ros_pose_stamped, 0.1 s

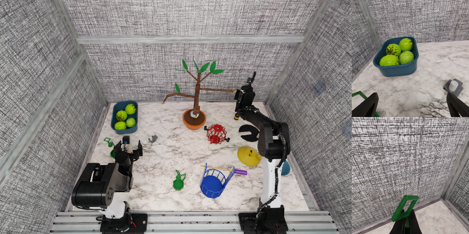R 666 -353 195, 90 -39 -19, -40 -92 1, 7. L 354 320 109, 98 10 -19, 8 -99 -9, 93. Camera -123 70 887, 64 0 -77, 0 -100 -1
right_pose: {position: {x: 0.6664, y: -0.3530, z: 0.1948}, orientation: {x: 0.756, y: -0.151, z: 0.623, w: 0.134}}
right_gripper: {position: 0.0075}
left_pose: {position: {x: 0.3539, y: 0.3195, z: 0.1087}, orientation: {x: -0.771, y: -0.001, z: -0.634, w: 0.062}}
left_gripper: {position: 0.0928}

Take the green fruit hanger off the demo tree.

right_pose: {position: {x: 0.6690, y: -0.3634, z: 0.1675}, orientation: {x: 0.751, y: -0.187, z: 0.611, w: 0.165}}
right_gripper: {position: 0.0000}
left_pose: {position: {x: 0.3540, y: 0.3195, z: 0.1090}, orientation: {x: -0.770, y: -0.001, z: -0.635, w: 0.062}}
